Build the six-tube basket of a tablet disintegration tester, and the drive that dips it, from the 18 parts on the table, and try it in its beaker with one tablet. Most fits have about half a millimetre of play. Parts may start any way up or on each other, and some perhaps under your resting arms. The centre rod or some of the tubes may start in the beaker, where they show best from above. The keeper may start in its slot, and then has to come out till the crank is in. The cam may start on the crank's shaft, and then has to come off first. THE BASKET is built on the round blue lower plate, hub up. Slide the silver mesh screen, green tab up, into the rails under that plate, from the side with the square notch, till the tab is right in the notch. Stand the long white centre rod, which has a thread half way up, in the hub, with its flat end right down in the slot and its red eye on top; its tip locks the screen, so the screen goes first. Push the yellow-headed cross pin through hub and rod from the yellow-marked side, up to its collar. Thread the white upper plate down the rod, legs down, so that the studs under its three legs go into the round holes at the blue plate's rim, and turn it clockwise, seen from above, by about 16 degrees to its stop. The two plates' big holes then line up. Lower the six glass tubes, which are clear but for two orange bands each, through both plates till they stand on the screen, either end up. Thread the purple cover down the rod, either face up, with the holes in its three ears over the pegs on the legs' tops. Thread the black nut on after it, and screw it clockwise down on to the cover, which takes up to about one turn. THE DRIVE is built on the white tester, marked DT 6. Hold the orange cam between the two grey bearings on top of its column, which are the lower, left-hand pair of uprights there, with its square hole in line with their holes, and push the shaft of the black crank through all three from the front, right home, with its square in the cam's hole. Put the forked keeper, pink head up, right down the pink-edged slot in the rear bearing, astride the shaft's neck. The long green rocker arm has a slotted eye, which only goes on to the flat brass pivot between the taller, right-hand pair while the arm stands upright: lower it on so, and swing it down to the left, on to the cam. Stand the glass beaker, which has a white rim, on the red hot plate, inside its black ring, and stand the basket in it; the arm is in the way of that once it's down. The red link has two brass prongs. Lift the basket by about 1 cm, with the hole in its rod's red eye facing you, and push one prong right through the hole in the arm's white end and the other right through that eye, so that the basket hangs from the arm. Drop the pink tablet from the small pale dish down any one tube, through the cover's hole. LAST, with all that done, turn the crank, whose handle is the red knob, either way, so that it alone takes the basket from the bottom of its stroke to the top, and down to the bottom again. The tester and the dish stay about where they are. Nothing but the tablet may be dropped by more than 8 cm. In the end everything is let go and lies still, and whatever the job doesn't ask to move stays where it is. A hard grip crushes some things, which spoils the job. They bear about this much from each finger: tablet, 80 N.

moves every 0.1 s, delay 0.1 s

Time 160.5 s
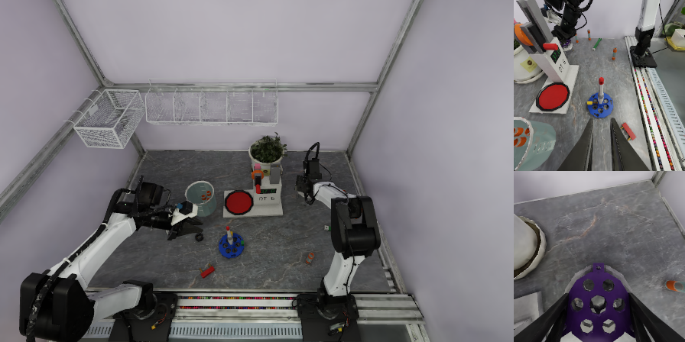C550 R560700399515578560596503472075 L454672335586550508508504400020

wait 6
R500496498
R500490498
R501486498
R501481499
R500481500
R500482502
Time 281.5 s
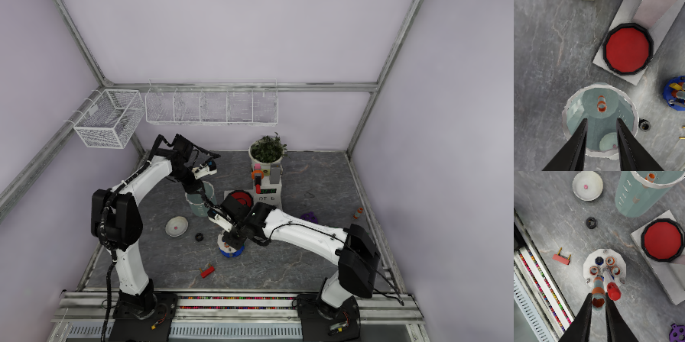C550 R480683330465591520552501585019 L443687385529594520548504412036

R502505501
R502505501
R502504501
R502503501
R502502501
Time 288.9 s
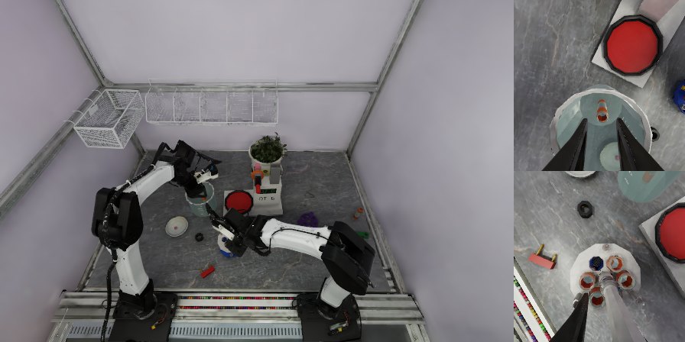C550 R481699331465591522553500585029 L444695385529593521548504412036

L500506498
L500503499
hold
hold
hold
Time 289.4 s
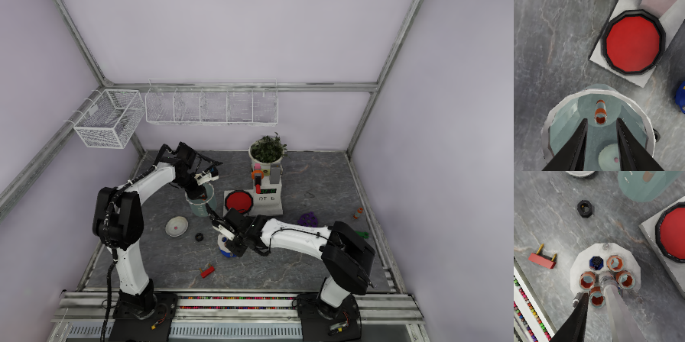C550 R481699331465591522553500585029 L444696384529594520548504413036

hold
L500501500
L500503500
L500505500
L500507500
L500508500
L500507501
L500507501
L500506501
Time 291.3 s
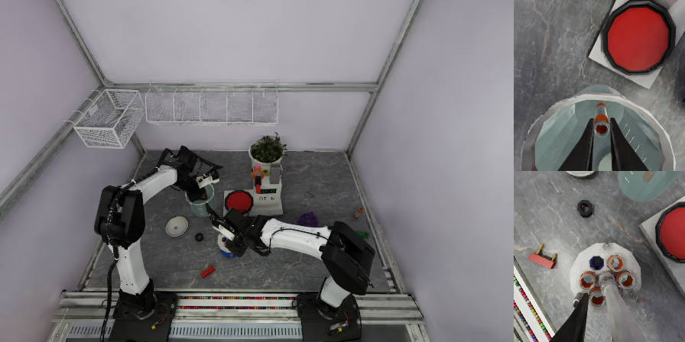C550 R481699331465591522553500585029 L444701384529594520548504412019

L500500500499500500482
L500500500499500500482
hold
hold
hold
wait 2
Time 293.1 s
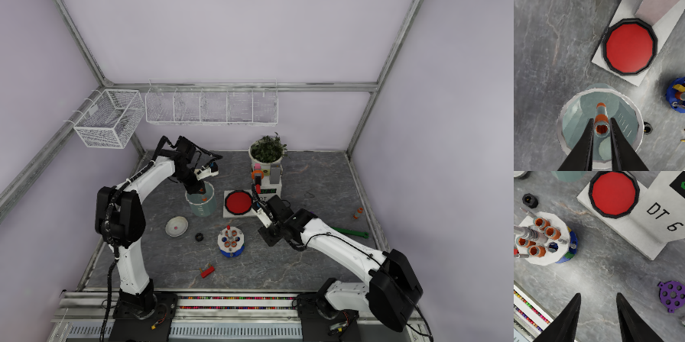C550 R515690339474591533579501561048 L444689386528594518548502412019

R578502520499526499500 L500445490
R577502519498524498500 L502449485500502500490
R575502519498522499500 L514470463498507500490
R574502519498521499500 L525487445498511500490
R573501519499521500500 L537499428498515500490
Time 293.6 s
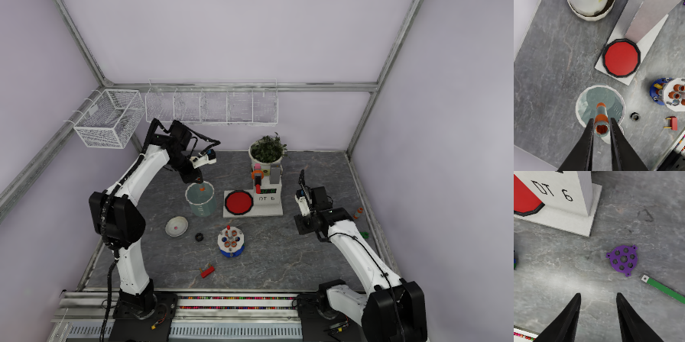C550 R553690348492591541598500519048 L447674380529594516545502411019

R572500521499520500500 L541495426502516499490
R572497526500520500500 L541494431504516497490
R574493530502521500500 L540498432503515497490
R574492532503521499500 L538499442504513497490
R575492532503522499500 L536498447505511496490
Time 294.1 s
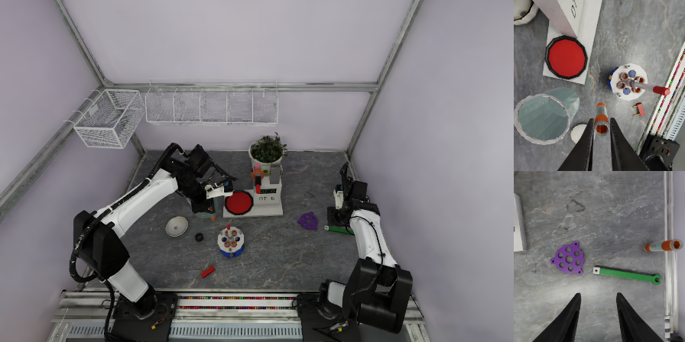C550 R584692354505593537599501484048 L464676348530595504520498402019

R568493529503520499500 L527502462505507496490
R562494526503518499500 L518508475505504496490
R548495521503515499500 L509513491505500496490
R538496517502512499500 L505516501506498496490
R524497512502508499500 L504507505507498496490
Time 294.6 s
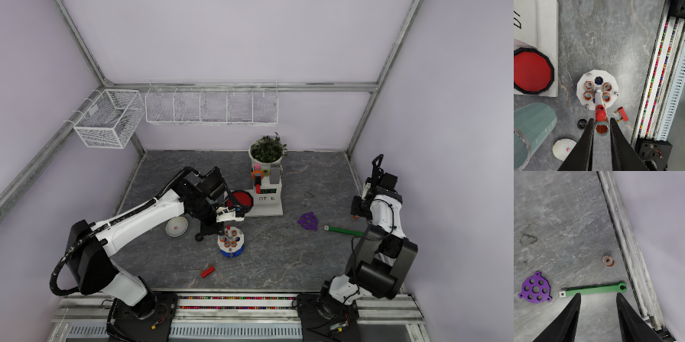C550 R605690361514592536593501463048 L470683335530595500512497401019

R516497509501506499500 L504497506507499495490
R510498507501504499500 L505490506507500495490
R509498506501503499500 L503490504506500496490
R508499506501503499500 L501491503505500496490
R508500506501503499500 L501491503505500496490
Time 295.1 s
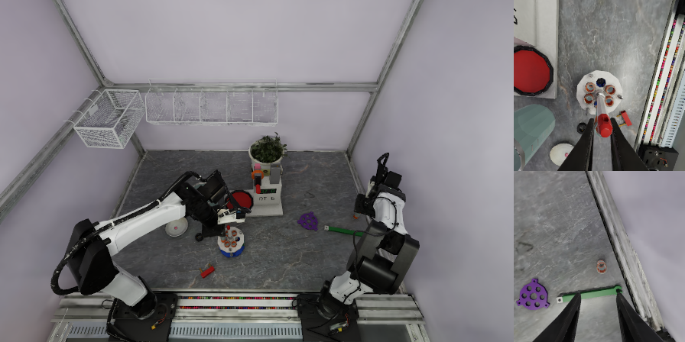C550 R607690362515592537592501461048 L471685336531595503513499401019

R508499505501503499500 L501492502504500497490
R506499503 L500496501503500499490
R504498502
R501499501
hold
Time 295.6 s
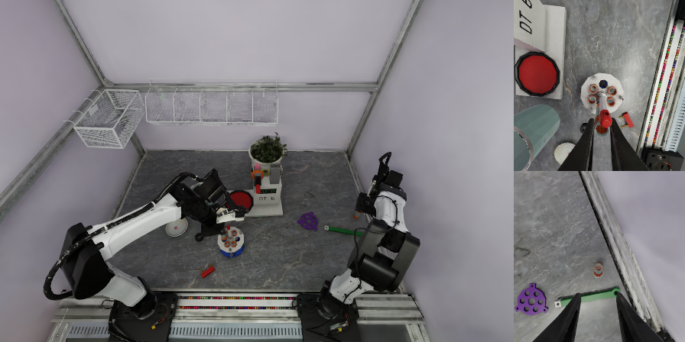C550 R609690363516591537591501458048 L471683337534594507513502401019

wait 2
L500501500
L499502501
L498503501
L498504501
L498504501
L499503501
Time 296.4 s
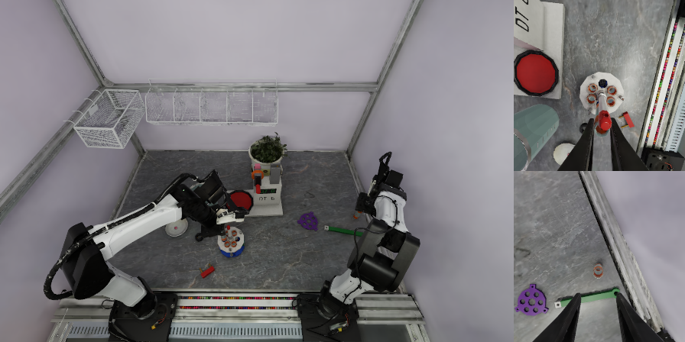C550 R609690363516591537591501458048 L471684337533594506513502401019

hold
hold
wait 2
L499500501
L498501501500499499490
L497501501
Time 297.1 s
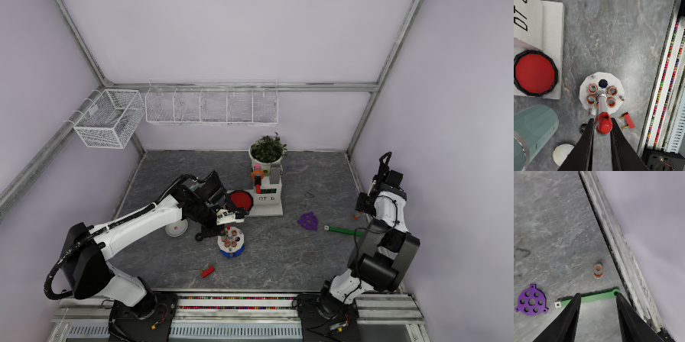C550 R609690363516591537591501458048 L471684337533594507513502401019

L498501501
L499500501
L500501501
L500502501
L500502501
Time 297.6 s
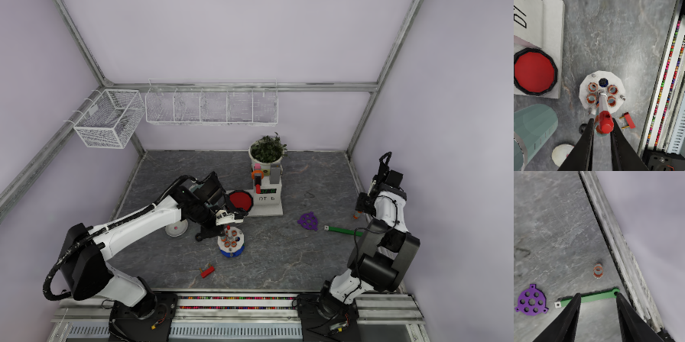C550 R609690363516591537591501458048 L471685337534594507513503401019

L501503501
L501505501
L500507500
L500509500499501500490
L500508500
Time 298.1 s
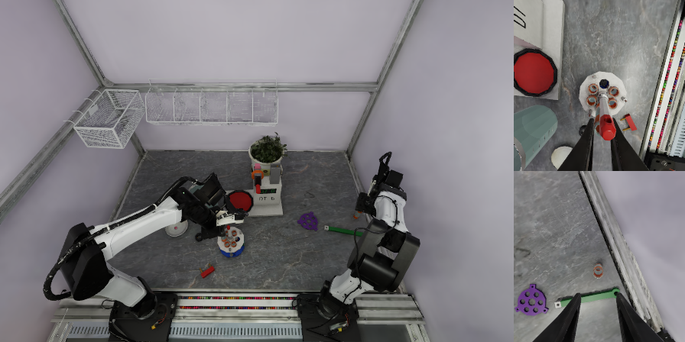C550 R609690363516591537591501458048 L471687337534594507513503401019

L501508500
L501510500
L501510500
L501511500
L501511500499501501490
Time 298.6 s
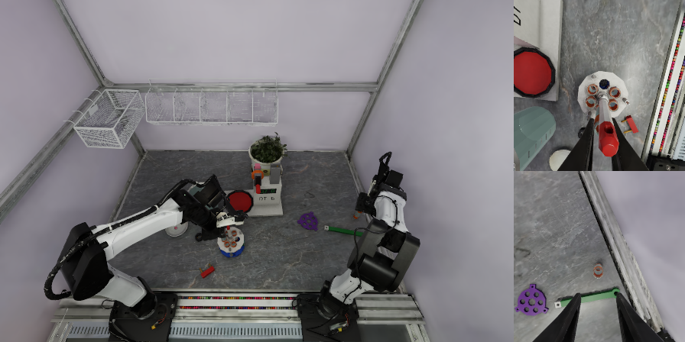C550 R609690363516591537591501458048 L471689337534594508513503401019

L501511500
L501511500
L501513500
L501512500
L501513500
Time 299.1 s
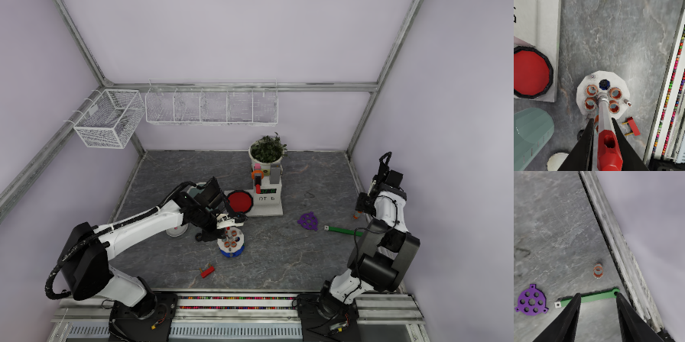C550 R609690363516591537591501458048 L471691337535593508513504401019

L501514500
L501514500499501502490
L501515500499501503490
L501516500499501503490
L501515501498501503490
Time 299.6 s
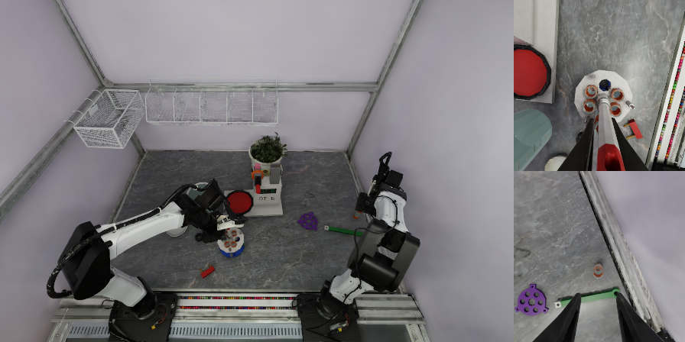C550 R609690363516591537591501458048 L471694337535593508513504401019

L500512501499501502490
L500509501
L500507500
L501506500
L501506500
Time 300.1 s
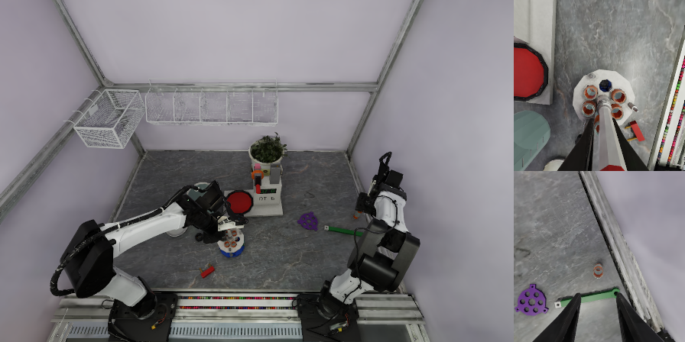C550 R609690363516591537591501458048 L471696337534594508512504401019

L500506500
L500505500
L500502500
hold
hold
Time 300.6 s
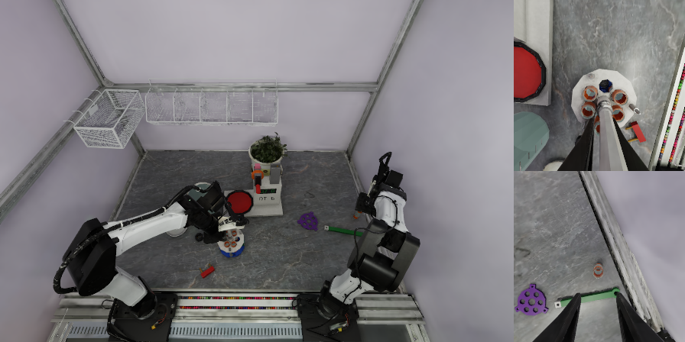C550 R609690363516591537591501458048 L471697337533594507512503401019

hold
L499502500
L499504500
L500504500
L500503500
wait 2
L499500500499500501514
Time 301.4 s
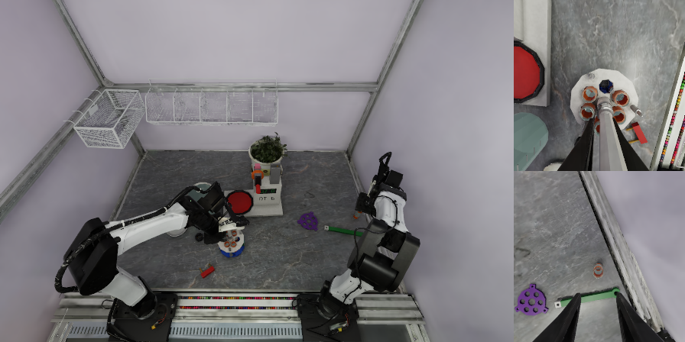C550 R609690363516591537591501458048 L471698337533594507512503401019

L500500500499500501507
L500500500499500500506
hold
L499500498
L499500498
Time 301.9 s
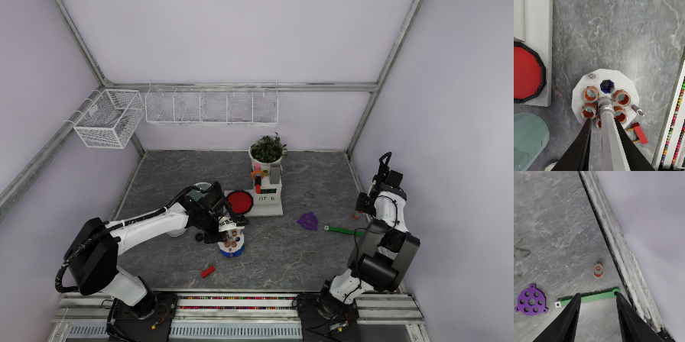C550 R609690363516591537591501458048 L471698337533594507512504401026

L500500498
L500500498
L500500497
L500500498
L500500498
L500500498
L500500498
hold
R501508505
R501516509500499500500
R502523513
R503527515
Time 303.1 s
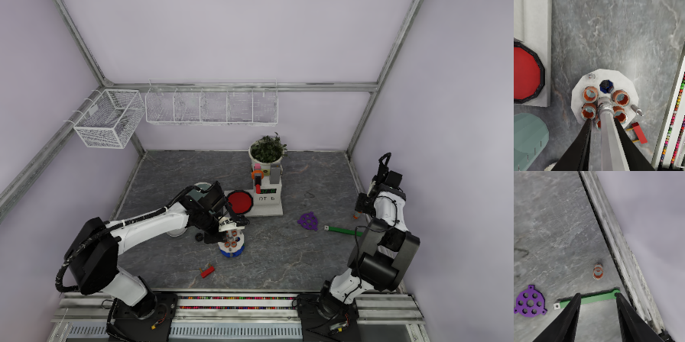C550 R609693364516592536591501458048 L471698337533594507511503401026

R503522515
R504516515
R504512514
R503511512
R501509509
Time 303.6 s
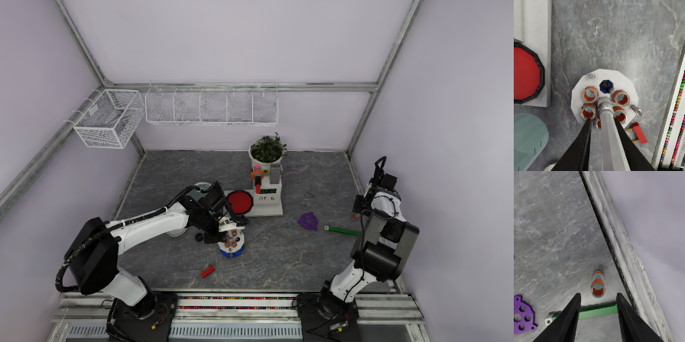C550 R610700367516592536591501458048 L471698337533594507511503401026

R500506507
R500504506
R499504505
R499504504
R499504503
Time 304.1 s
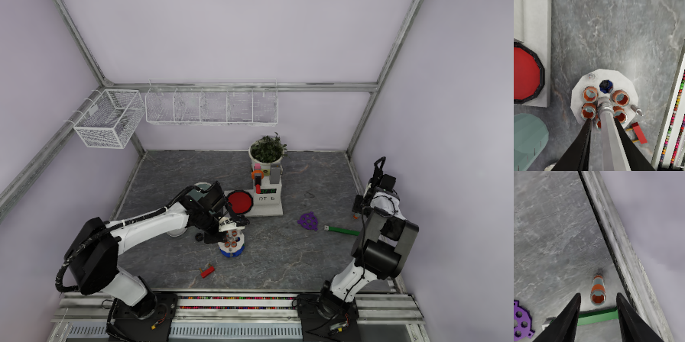C550 R611701368516591537591501458048 L471698337533594507511503401026

R500502502
hold
hold
R500500500500500500460
R500500500500500500460
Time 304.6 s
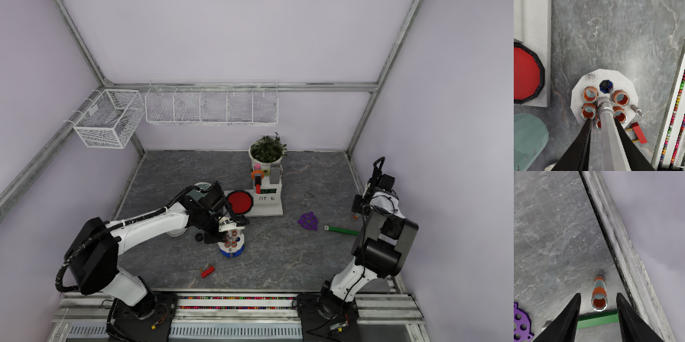C550 R610701368516591537591501458039 L471698337533594507511503401026

R500500500500500500472
R500500500500500500482
R500500500500500500482
R500500500500500500482
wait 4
R496487500500497500490 L499489500
R493474499500494500490 L498477501
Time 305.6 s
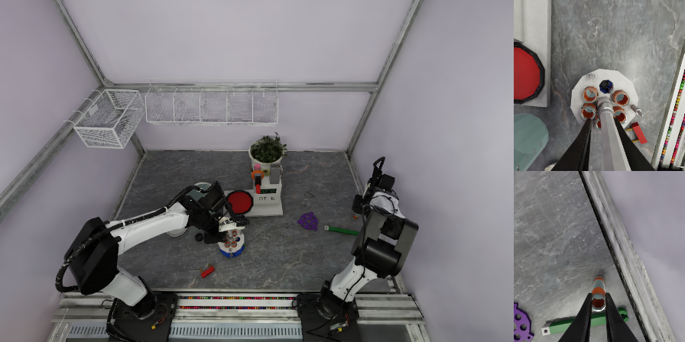C550 R610701368516591537591501458019 L471698337533594506511502401026

R475472494499480499490 L490469505501499501500
R459470491500466499490 L481464510504499501500
R442472486501454499490 L458478517505499504500
R433478481500448500490 L440489521507500507500
R426485476499445501490 L429502524508502510500
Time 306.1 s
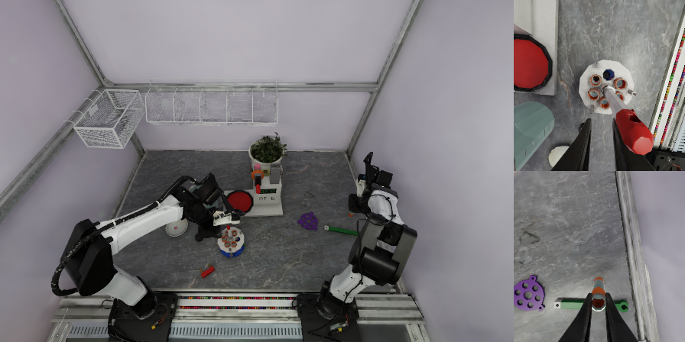C550 R598694366504592539600498493019 L462690341530595505515500401026

R422487474499444501490 L426513522508504514500
R417485471499444502490 L425521521508506519500
R413483469500444502490 L426523523508508521500
R412482468500448503490 L427524524506510526500
R413483466499451503490 L427527525503510530500
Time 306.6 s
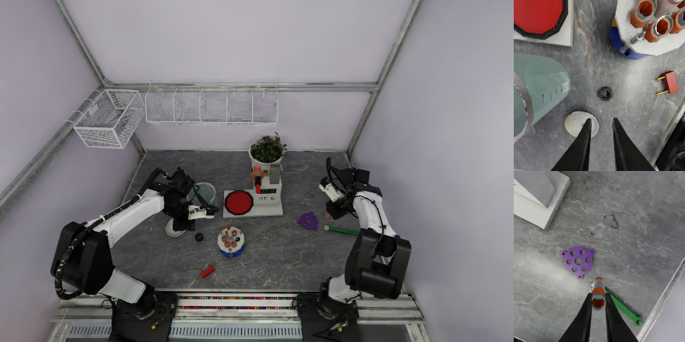C550 R567690361480593532581498558019 L434697349513599507513506401026

R415483464499457503490 L437524522500511531500
R417482464499461504490 L445517519498511532500
R419479466499466504490 L460507517498511527500
R421477469500470504490 L470498515498509523500
R422475472500476504490 L479494509500506516500
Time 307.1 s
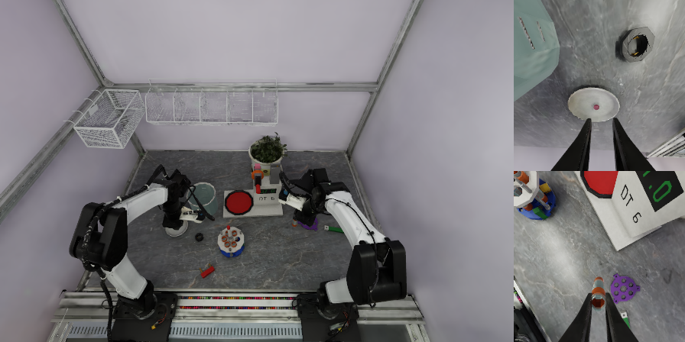C550 R533686350466593515539499592019 L419707354484599501500501400026

R424476473499481504490 L485493505500504511500
R425480474497487503490 L488493502501503508500
R427482476497490502490 L491494502501502506500
R431483478497495501490 L492494503502502505500
R433482481498498501490 L492494503502501505500
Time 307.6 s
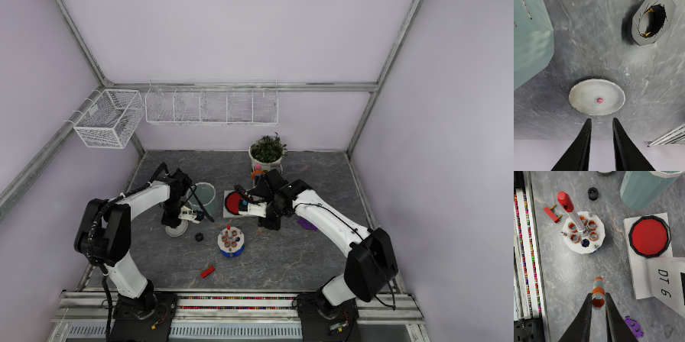C550 R499680340461592505512500599019 L416706355478597500498500400026

R448490487 L494495503502501504500
R461499492499504501490 L496495503502501503500
R481510498500505501490 L498497502
R491515503500505501490 L499497501
R497511504501503501490 L501498501
